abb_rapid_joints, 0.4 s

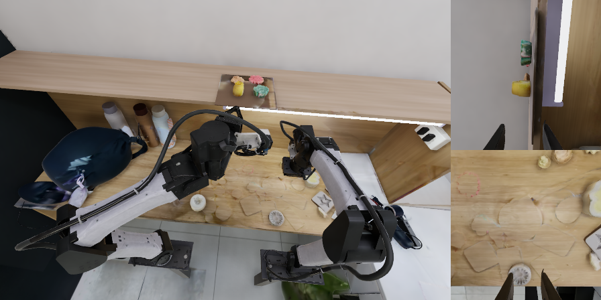R joints 5 86 78 -69 2 5, 308 -221 179, 24 0 -97, 0 -100 0, 26. L joints -56 68 77 -8 -42 90, 295 19 470, 97 -22 1, 0 -1 -100, 35. Camera -111 24 802, 64 3 -77, 9 -100 3
T_ROB_R: MoveAbsJ [4.9,85.8,78.0,-68.6,1.8,5.0], vmax, fine, tool0;
T_ROB_R: g_MoveTo 25.5;
T_ROB_L: MoveAbsJ [-55.7,68.4,76.8,-8.4,-42.4,90.1], vmax, fine, tool0;
T_ROB_L: g_MoveTo 35.5;

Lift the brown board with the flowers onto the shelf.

T_ROB_R: g_MoveTo 24.5;
T_ROB_L: MoveAbsJ [-56.8,68.5,76.3,-8.4,-45.0,90.4], vmax, fine, tool0;
T_ROB_L: g_MoveTo 35.9;
